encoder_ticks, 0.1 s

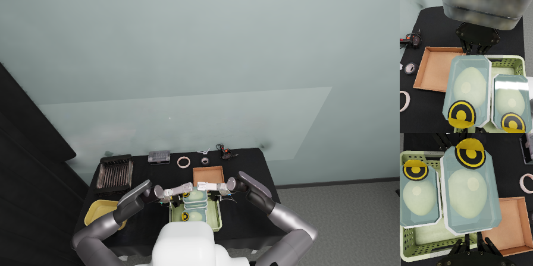R joints 53 52 -56 -113 15 46 55, 412 -84 203, 24 51 -83, 97 -10 22, 12. L joints -55 48 59 -120 -23 63 -43, 404 69 204, 30 -48 -82, -95 -21 -22, 12. Camera -86 -53 1283, 67 0 -75, -4 -100 -3
2646,2639,1414,762,2215,2567,2672,12,1426,2591,2718,678,1787,2762,1564,12

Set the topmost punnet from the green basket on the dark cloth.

2666,2633,1421,755,2223,2579,2691,11,1404,2582,2712,674,1779,2776,1549,11
